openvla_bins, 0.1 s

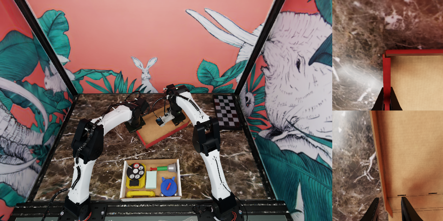R 51 68 956, -2 61 79, -48 -70 53, 29. L -178 110 987, -11 46 88, 85 -42 32, 9. Camera 870, 0 -64 -77

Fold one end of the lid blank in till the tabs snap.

129 127 129 130 136 139 79 124 125 130 128 137 139 0
